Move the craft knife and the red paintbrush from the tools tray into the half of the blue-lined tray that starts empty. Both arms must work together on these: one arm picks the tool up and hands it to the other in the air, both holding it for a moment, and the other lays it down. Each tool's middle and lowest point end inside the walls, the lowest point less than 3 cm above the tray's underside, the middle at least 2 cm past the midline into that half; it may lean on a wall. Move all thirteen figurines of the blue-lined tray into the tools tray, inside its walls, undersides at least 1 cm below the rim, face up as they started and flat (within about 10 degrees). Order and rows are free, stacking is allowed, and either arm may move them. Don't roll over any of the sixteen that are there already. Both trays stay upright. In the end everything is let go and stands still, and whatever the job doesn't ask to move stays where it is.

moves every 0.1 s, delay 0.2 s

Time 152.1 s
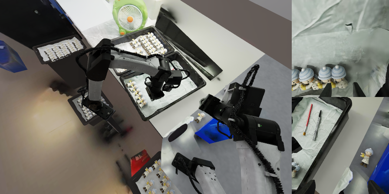C564 R567628298503580559585529457070 L508665324486599492538498408028

L494508501501500503500
L495507502
L495507502
L497505502
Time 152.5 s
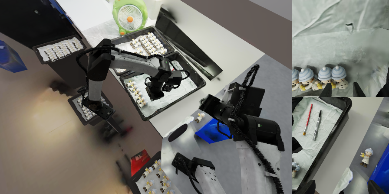C564 R567628298503580559585529457070 L508666324486599492538498408028

L498502502
hold
hold
hold
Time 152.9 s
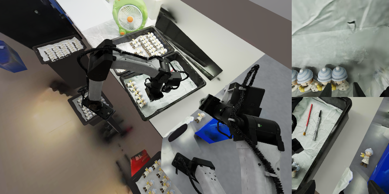C564 R567628298503580559585529457070 L507667324484598492538498408028

L498506501
L496513501
L495517500
L498515501
L501512501
L503508501
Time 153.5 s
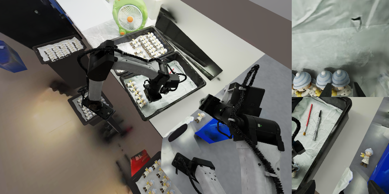C564 R567628298503580559585529457070 L505671323482598492538499408028

L502508501
L502508501
L500509500
L499510500
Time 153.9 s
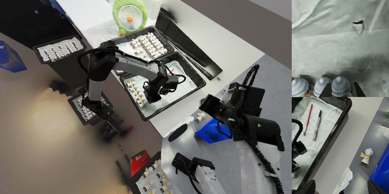C564 R567628298503580559585529457070 L505674323484598492538499408028

L500507500
L501504500
L502502500
hold
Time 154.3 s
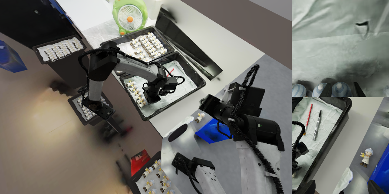C564 R567628298503580559585529457070 L504677323484598492538499408028

hold
L500501497
L499501494
L499500494
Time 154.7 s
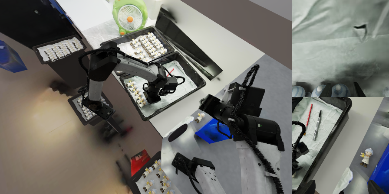C564 R567628298503580559585529457070 L505677323484598492538498408028

L499500494
L500499493
L499499493
L499497493
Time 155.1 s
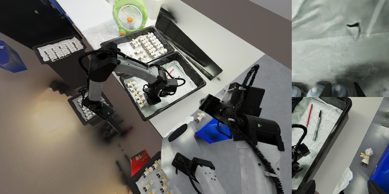C564 R567628298503580559585529457070 L505677322484598493538499407028

L498495494
L497495495
L497495495
L497495495
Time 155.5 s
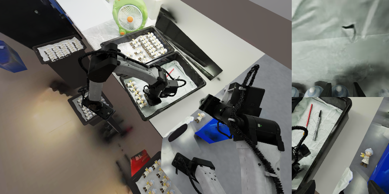C564 R567628298503580559585529457070 L506678321485599494538500407028

L497495495
L497495495
L497495496
L497495496
L497495496
L497495496
L496496497
L497497498
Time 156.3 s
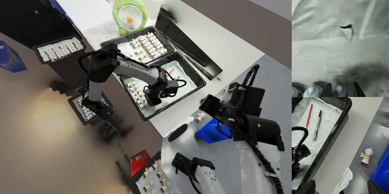C564 R567628298503580559585529457070 L506677320485599495538501407028

L497497498
L497498498
L498498498
L498498499
